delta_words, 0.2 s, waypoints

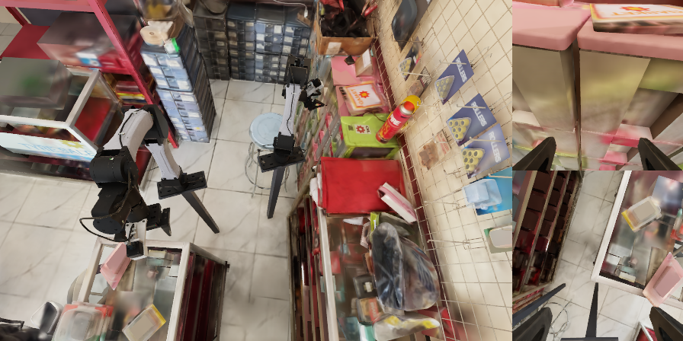R -294 719 119, 12 89 -45, -97 0 -26, 92. L 341 1055 889, 95 30 6, 9 -8 -99, 77. Camera 1313, 0 91 41, 100 0 0

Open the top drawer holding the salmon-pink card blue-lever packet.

L right 5 down 16 away 1 tipaway 4 cw 4 tipright 4 close 1
